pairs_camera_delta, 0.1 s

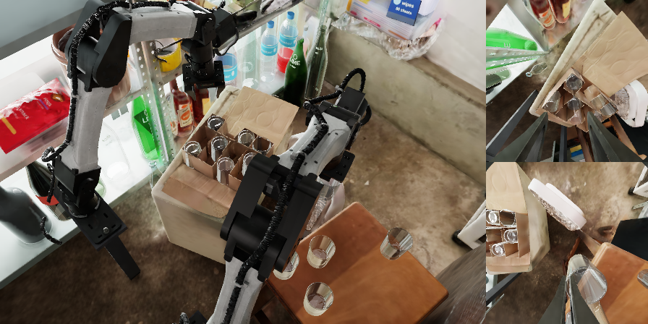R 176 22 884, 8 35 93, 87 43 -24, 6. L -100 -181 1058, 0 52 86, 99 -11 7, 56. Camera 960, 0 -56 -83

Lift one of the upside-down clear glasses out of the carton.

R: position x=+37 y=+4 z=-39 rotation rx=+2.5 ry=+7.6 rz=+4.8 grip=-6 | L: position x=+11 y=+19 z=+30 rotation rx=-3.1 ry=-3.0 rz=-3.4 grip=+1
